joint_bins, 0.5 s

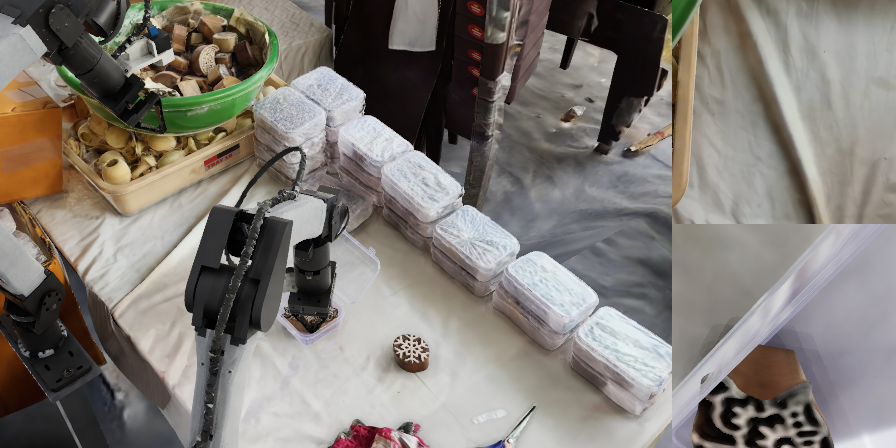R joints 28 122 91 -58 0 -100, 353 -40 23, 1 0 -100, 78 63 0, 42. L joints 14 78 98 -83 6 11, 281 281 302, 46 0 -89, 2 -100 1, 93. Camera -118 -596 917, 50 53 -68, 73 -68 0

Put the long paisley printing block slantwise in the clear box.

128 129 130 127 127 128 149 128 128 128 128 128 128 255
